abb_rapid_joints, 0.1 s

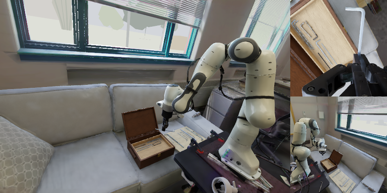R joints 31 19 -1 -145 -1 162 -24, 376 230 356, -5 -1 -100, -81 58 4, 4. Camera -196 864 991, 73 -53 -43, -52 -84 16
MoveAbsJ [31.1,18.7,-0.6,-145.0,-1.0,161.8,-23.7], vmax, fine, tool0;
g_MoveTo 4.4;

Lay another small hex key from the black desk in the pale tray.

MoveAbsJ [24.0,37.8,0.3,-131.9,-6.7,166.5,-41.2], vmax, fine, tool0;
g_MoveTo 0.0;
